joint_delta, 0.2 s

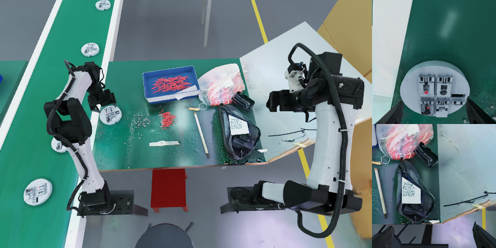R joints -13 78 99 -85 -6 -11, 274 -353 299, 45 1 -89, -1 -100 -1, 92. L joints 7 131 112 -73 1 -14, 437 365 51, -1 -1 -100, 37 -93 0, 73. Camera -82 -19 855, 46 0 -89, -3 -100 -1

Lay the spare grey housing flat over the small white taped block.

L497502468534497499501
